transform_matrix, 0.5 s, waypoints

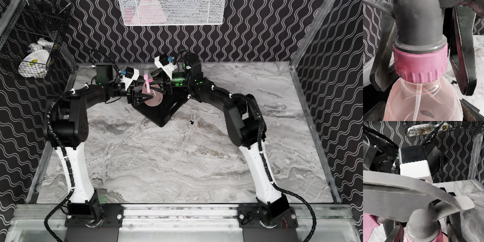R 472 121 191, 0 100 -6, 99 0 -10, 48. L 472 130 140, 13 -98 -14, -99 -13 1, 78. Camera -102 -22 852, 51 2 -86, 0 -100 -2
right matrix: 0.101 0.995 -0.003 0.472 0.056 -0.003 0.998 0.121 0.993 -0.101 -0.056 0.191; gripper: 0.048
left matrix: 0.027 -0.992 0.127 0.472 -0.142 -0.129 -0.981 0.130 0.989 0.008 -0.145 0.140; gripper: 0.078

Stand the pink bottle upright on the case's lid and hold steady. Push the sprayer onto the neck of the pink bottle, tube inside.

right matrix: 0.064 0.998 -0.002 0.473 0.036 0.000 0.999 0.116 0.997 -0.064 -0.036 0.201
left matrix: 0.027 -0.991 0.127 0.472 -0.144 -0.130 -0.981 0.130 0.989 0.008 -0.147 0.140; gripper: 0.066
